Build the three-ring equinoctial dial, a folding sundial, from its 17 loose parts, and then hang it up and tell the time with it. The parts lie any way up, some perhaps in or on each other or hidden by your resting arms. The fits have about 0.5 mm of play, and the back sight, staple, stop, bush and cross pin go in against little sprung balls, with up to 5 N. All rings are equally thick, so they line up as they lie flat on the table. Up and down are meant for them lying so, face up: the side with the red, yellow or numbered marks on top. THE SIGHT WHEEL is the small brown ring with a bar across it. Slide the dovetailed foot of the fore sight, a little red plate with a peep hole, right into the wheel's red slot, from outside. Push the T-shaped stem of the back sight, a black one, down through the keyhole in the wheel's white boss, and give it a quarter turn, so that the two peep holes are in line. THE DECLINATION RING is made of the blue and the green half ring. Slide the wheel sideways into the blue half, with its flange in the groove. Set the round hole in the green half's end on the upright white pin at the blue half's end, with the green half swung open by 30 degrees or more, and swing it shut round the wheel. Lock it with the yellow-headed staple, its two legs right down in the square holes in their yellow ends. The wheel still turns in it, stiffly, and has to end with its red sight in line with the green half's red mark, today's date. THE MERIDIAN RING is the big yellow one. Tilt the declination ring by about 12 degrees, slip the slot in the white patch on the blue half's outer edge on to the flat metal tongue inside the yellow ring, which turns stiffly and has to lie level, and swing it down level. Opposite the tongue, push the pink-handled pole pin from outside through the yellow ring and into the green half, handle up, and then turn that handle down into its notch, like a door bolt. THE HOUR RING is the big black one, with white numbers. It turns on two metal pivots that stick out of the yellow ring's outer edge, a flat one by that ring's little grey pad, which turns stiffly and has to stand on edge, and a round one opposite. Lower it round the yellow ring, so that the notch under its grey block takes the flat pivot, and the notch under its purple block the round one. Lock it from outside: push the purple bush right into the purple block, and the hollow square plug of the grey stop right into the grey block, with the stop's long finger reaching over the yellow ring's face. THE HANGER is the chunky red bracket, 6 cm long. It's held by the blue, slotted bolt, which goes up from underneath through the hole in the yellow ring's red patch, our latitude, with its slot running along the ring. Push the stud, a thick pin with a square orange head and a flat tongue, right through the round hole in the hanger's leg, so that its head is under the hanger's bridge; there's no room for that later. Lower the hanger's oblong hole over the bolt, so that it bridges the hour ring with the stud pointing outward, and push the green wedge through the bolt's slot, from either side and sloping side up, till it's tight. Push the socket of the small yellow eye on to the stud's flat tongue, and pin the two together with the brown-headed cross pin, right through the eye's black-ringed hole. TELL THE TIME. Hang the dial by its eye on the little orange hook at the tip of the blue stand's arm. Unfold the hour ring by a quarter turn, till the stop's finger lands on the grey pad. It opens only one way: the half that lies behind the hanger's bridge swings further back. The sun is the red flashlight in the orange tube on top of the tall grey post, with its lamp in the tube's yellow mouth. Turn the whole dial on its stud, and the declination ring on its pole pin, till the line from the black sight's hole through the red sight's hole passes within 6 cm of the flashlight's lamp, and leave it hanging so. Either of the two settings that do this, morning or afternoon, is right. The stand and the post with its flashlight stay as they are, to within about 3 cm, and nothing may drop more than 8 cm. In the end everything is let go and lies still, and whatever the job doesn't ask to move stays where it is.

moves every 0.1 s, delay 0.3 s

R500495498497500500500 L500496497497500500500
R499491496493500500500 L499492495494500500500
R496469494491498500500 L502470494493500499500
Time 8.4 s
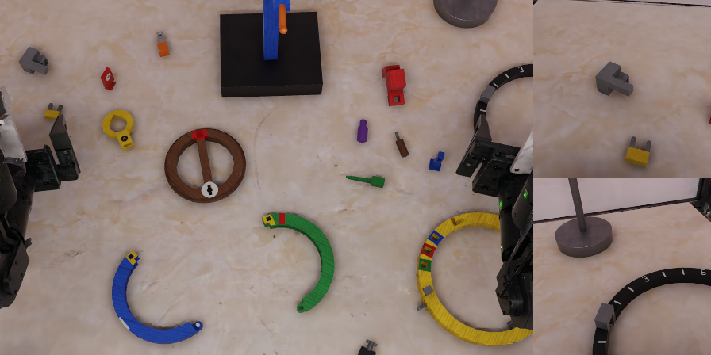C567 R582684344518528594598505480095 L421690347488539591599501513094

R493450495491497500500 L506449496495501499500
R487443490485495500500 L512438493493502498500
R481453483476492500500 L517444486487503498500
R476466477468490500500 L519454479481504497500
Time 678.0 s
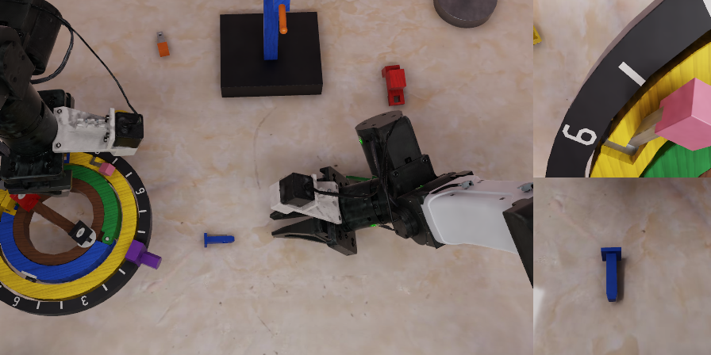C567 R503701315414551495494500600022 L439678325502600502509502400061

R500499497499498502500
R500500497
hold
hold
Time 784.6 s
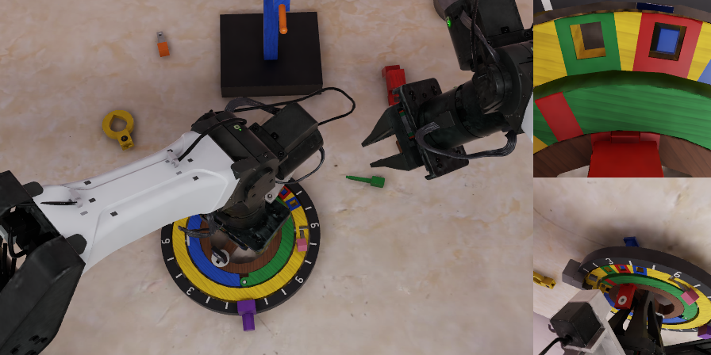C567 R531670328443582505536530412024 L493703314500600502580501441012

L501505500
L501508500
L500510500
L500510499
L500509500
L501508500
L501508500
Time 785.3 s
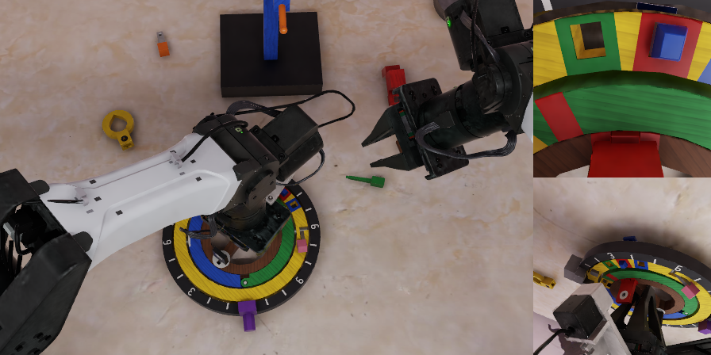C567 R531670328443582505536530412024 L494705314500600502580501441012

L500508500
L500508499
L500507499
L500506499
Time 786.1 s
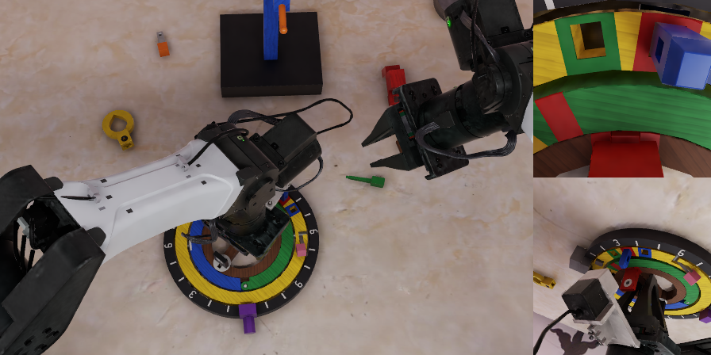C567 R531670328443582505536530412024 L493709314500600502580501441012

L499504498
L499503498
L499503498
L499503498
L499503498
L499503498
L499503498
L499502498
L499502498
L499502498
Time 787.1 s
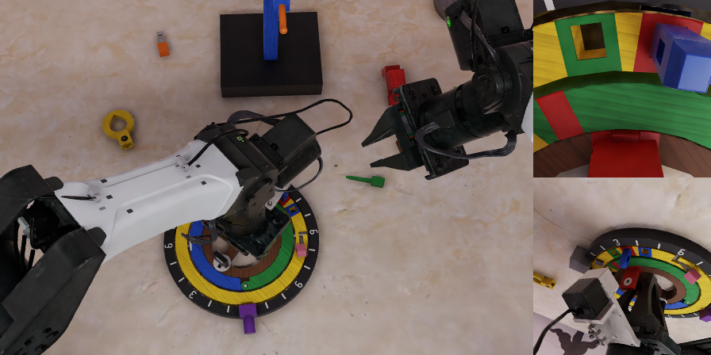C567 R531670328443582505536530412024 L493709314500600503580501441012

L499502499499496501490
L499503500499492501490
L498503499499489501490
L499504500499487501490
L499504500499487501490
L500504500499486500490
L500504500500486500490
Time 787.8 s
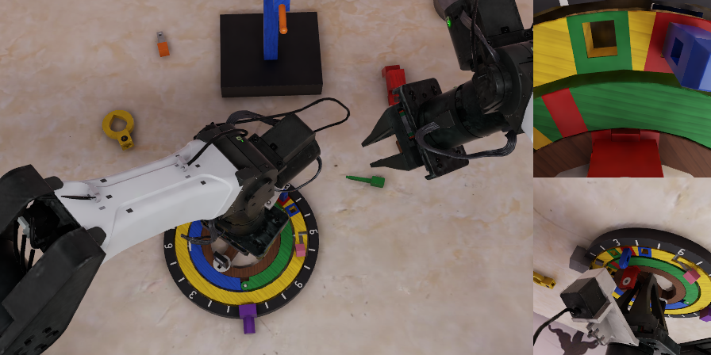C567 R531670328443582505536530412024 L493710314500600502583502444012

L500504501500486501490
L499504501500486501490
L499504501500486501490
L499504501500485501490
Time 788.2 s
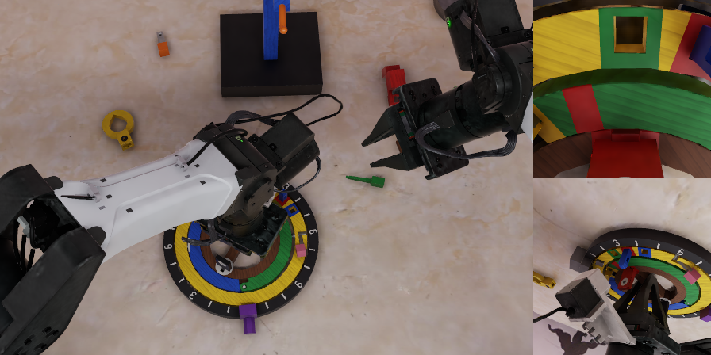C567 R531670328443582505536530412024 L493710313500600502589501454012

L499504501500485501490
L499504501500486501490
L499504501500487501490
L499504501500490501490
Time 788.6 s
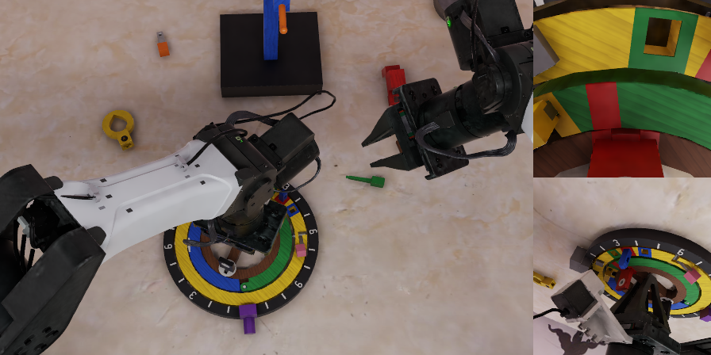C567 R531670328443582505536530412024 L493710314500600502593501463012

L499504501500493501490
L499504501500495501490
L499504501500496501490
L499504501500497501490
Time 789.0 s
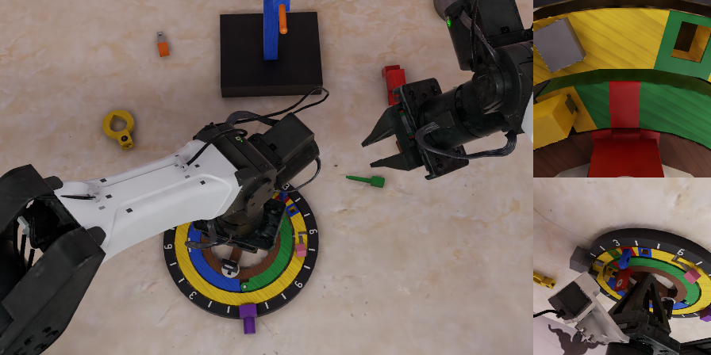C567 R531670328443582505536530412024 L493710314499600502596501472012

L499504501500497501490
L499504501500497501490
L499504501499497501490
L499504501499497501490
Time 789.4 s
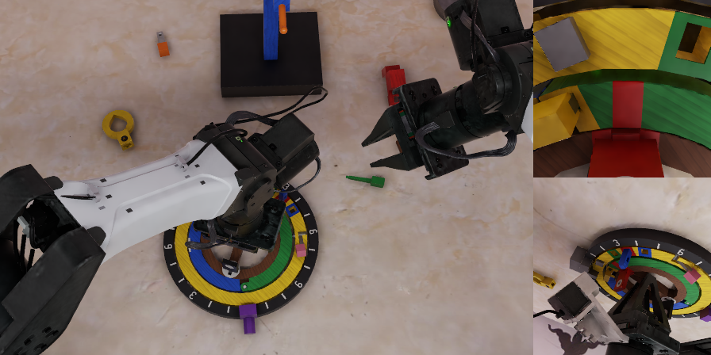C567 R531670328443582505536530412024 L493710314499600502596501473012

L499504501
L499504501
L499503501
L499504501
R501501502504496500510 L500504501499498501515
R502502504507492499510 L499504501500498501515
R504503507511486499505 L499503501499498501513
R506504511515483498500
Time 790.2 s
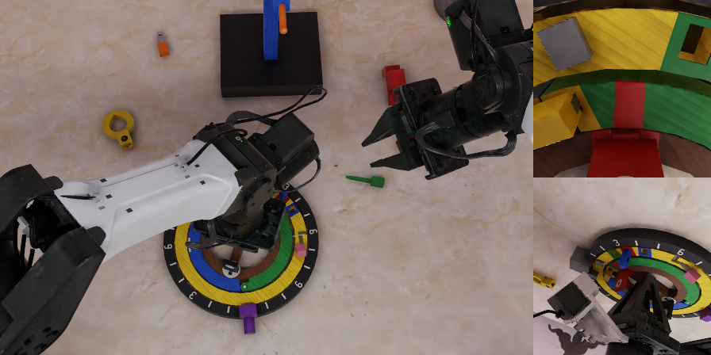C567 R531670328443582505536530412026 L493710314499600502596501474012

R508505514517480497500
R507503516519479497500
R507503516520477496500 L500494499
R508503516520477496500 L499488498499501501500
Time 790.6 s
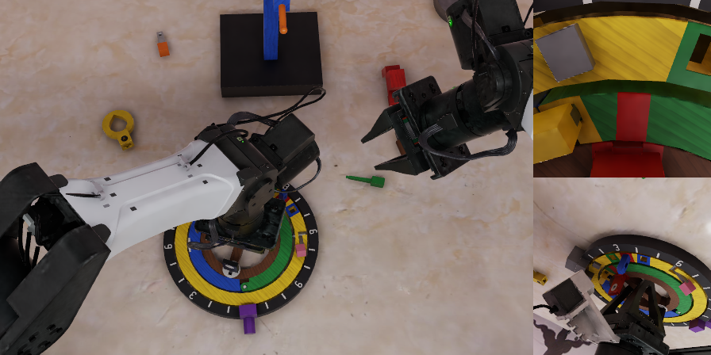C567 R532672329443582505545536419033 L493711314499600502597501476025

R509504516520477495500 L500480497
R510504517520477495500 L500471497
R509504517520477495500 L503463499
R509504517520477495500 L506458501502501498500
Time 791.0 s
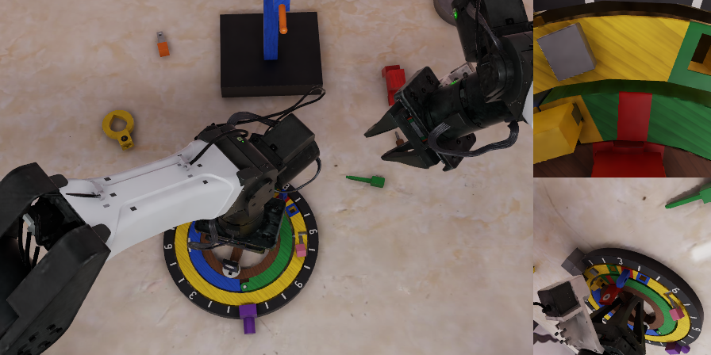C567 R534673332444583506561546436033 L492711314499600501597502476026

R509504516520476494500 L505464501503501498500
R509504517520476494500 L503469500503501498500
R509504517520476494500 L503474501503502498500
R509504517520476494500 L504475502503502497500
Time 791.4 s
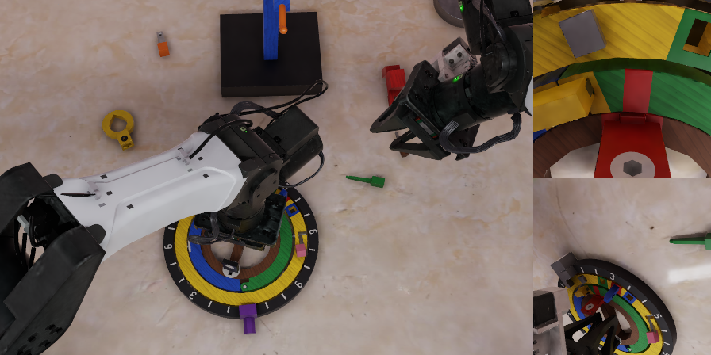C567 R536674336446584507574552458033 L492707313496600499597503476026

R509505517520476494500 L505475503504502497500
R509504517520476494500 L505475504504502497500
R509504517519476494500 L505478504504502497500
R509504517519476494500 L503486502503501498500
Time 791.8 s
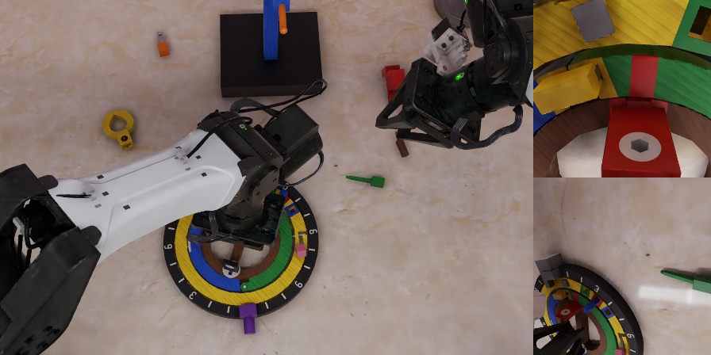C567 R538676340448585509583553484033 L492705313496600499597504477026

R509504518519476494500 L500496499
R509504517519476493500 L499502498
R509504517519476493500 L499503499
R509504517518476493500 L499503500
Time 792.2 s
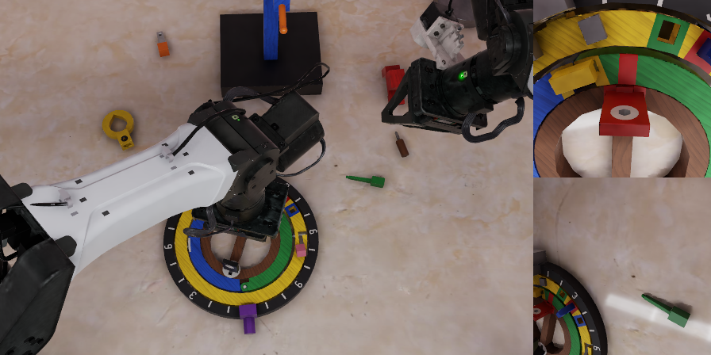C567 R540677343449585511586550507033 L493699314500600502597501477026

R509504517518476493500 L499503500
R509504517518476493500 L499503500
R509504516518476493500 L499503500
R509504517518476493500 L499503500
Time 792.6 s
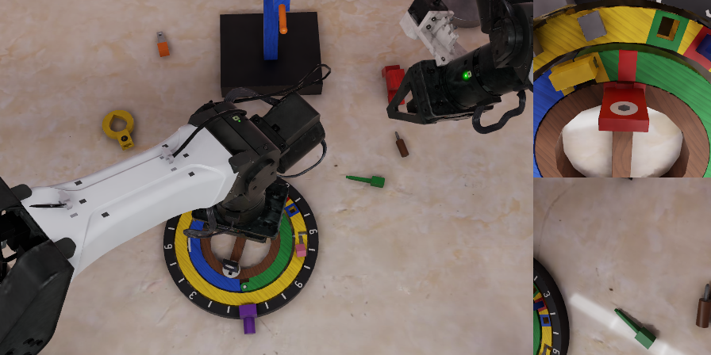C567 R543679347451586513583541536033 L493699314499600503597502476026

R509504517517476492500 L499503499
R509505517517476492500 L499503499
R509505516517476492500 L500503499
R509505516516476492500 L500502500
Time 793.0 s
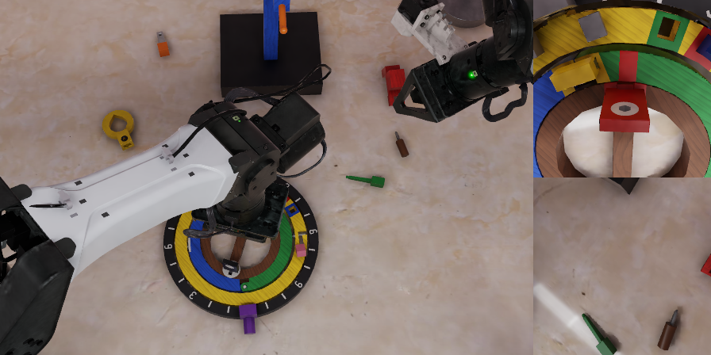C567 R545680351453587515575530559033 L493699314499600503597502476026

R509504516516476492500
R509504517516475492500
R509505515515475492500
R510505515515476492500
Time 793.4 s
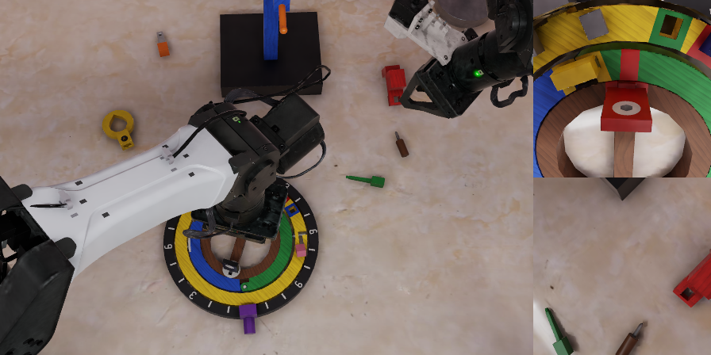C567 R547681354455588517563517576033 L493699314499600502597502476026

R509506514515476491500
R509506514515476491500
R509505515515475491500
R509505515514475491500
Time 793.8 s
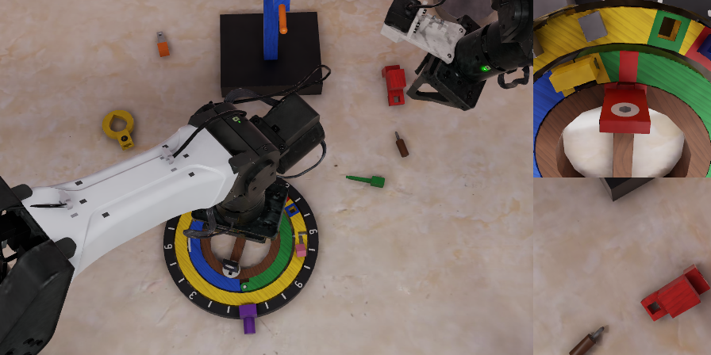C567 R550683359457588520542500591033 L493699314499600503597502476026

R510506515514476491500
R509506513512478492500
R507505510510482493500
R506504509509484494500
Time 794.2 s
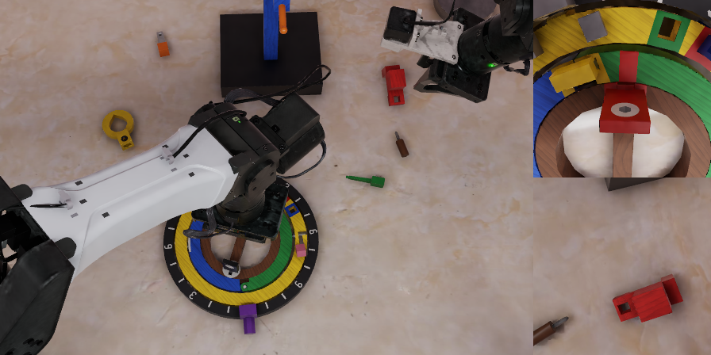C567 R552684363459589522520485597033 L493699314499600503597502476026

R506504509508485494500
R507504509508487494500
R507505508506489495500
R506505506505490496500
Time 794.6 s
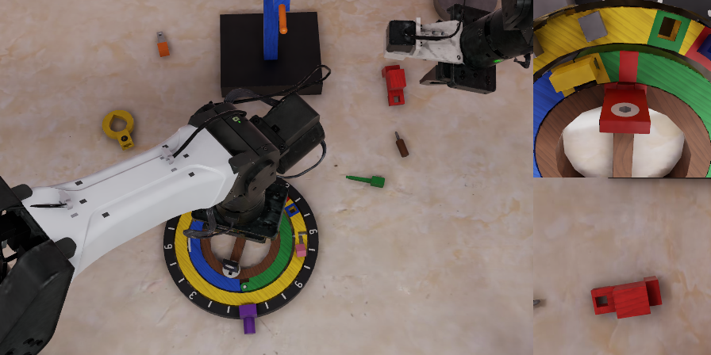C567 R553685366461589523503476597033 L493699314499600503597502476026

R504504505503493497500
R504504503502495498500
R503503502501497498500
R503503501
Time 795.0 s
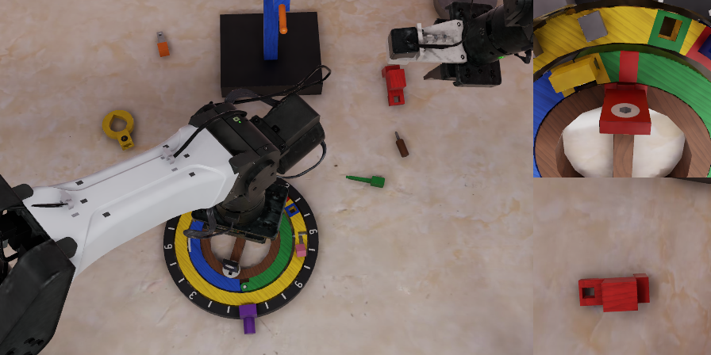C567 R554685368462589525490470595033 L493699314499600503597502476026

R503503501
R503504500
R502503500
R502502500
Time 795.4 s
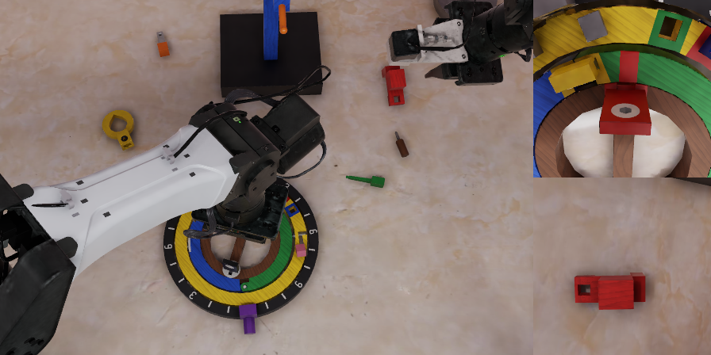C567 R555685369462589525487468594033 L493699314499600502597502476026

hold
hold
hold
hold
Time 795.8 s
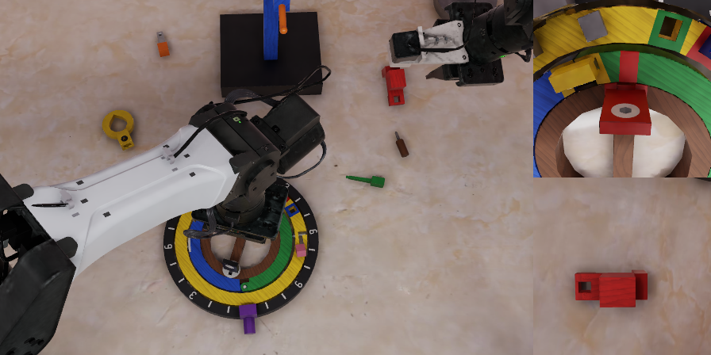C567 R555686369463589525486468594033 L493699314499600502597502476026

hold
R496507502500501501500
R492514505
R489522507
R487529506
R485529504
R486526503
R490517503
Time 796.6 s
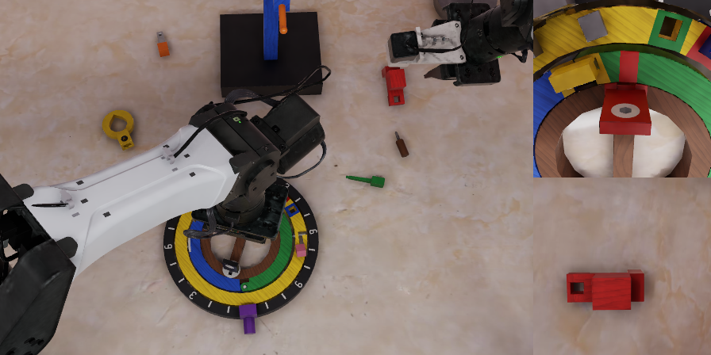C567 R555689371463589525487468594033 L493699314499600502597502476026

R492513503
R492512502
R491514500
R491516499
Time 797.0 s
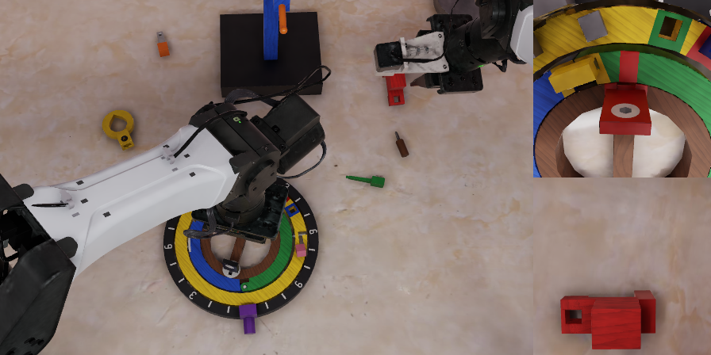C567 R552696372463589525486468594033 L493699314499600502597502476026

R491516499
R492515499
R493511498
R493511498
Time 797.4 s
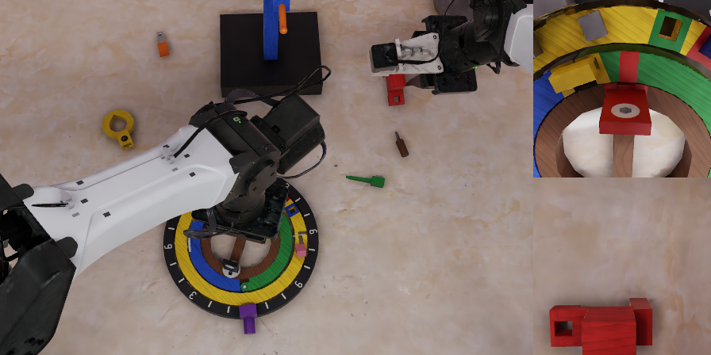C567 R551698373463589526487467594033 L493699314499600502597502476026

R493511498
R493512497
R493512496
R494512495
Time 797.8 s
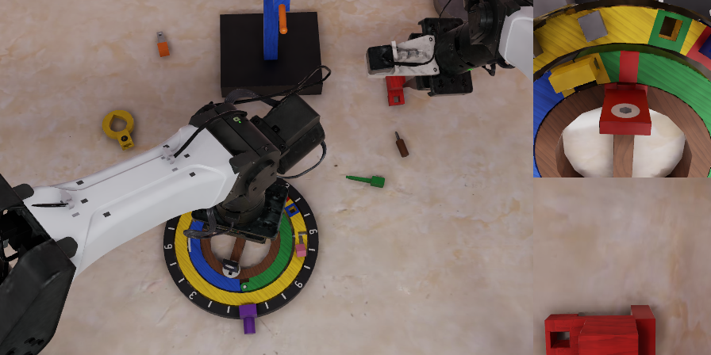C567 R550700374463589526487467594033 L493699314499600502597502476026

R494512495
R494512495
R494512494
R495512494
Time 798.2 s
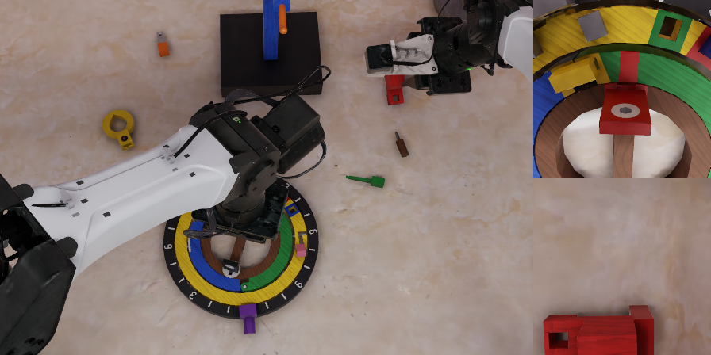C567 R550700374462589526487467593033 L493699314499600502597502476026

R496512494
R496512494
R496512494
R496512494
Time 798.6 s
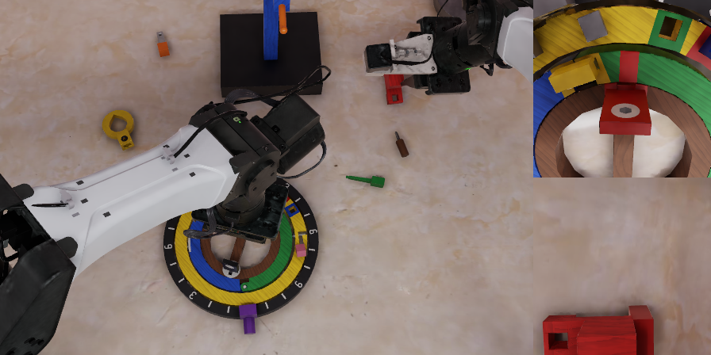C567 R550700374462589527488467593033 L493699314499600502597502476026

R496512494
R496512494
R499506491497499499500
R502500489497499499500
R505494488497499499500
R507488488
R509483485
R511477483497499499500
R513466486
R516453490
R515448494505499501500
R513447497506499501500
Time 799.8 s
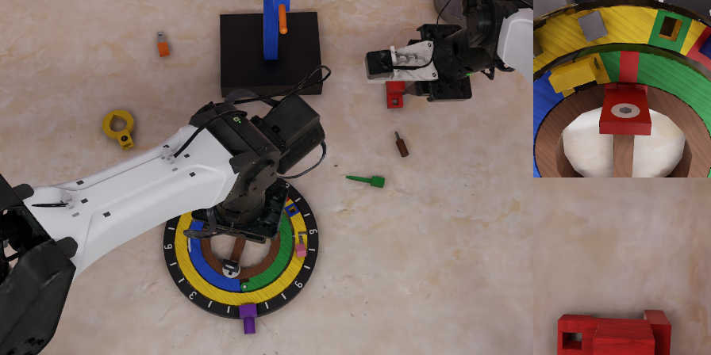C567 R551701371463590522487472595033 L493699314499600502597502476026

R508456499506499501500
R504466499505499501500
R502473499505499501500
R502474500505499501500
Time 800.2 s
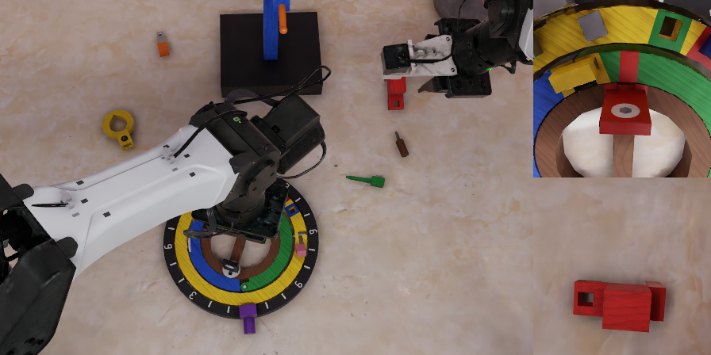C567 R554695368464591521488473595033 L493699314499600502597502476026

R502474501505499501500
R502474501505499501500
R502476502505499501500
R501482502504500501500
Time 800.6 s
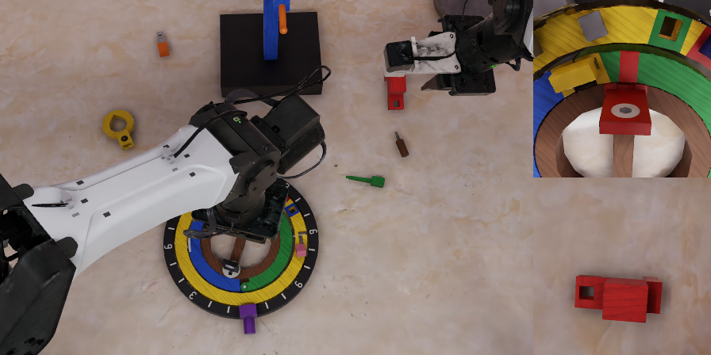C567 R555693368464591521487473595033 L493699314499600502597502476026

R500491501
hold
R498503500
R499503500
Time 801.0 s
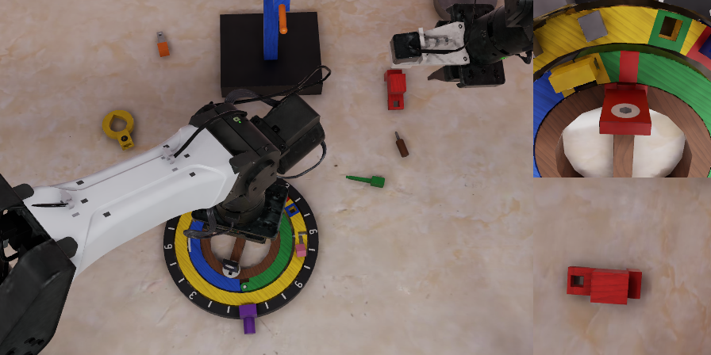C567 R556686368464590525487468594033 L493699314499600502597502476026

R499503501
R499504501
R499504501
R499504500
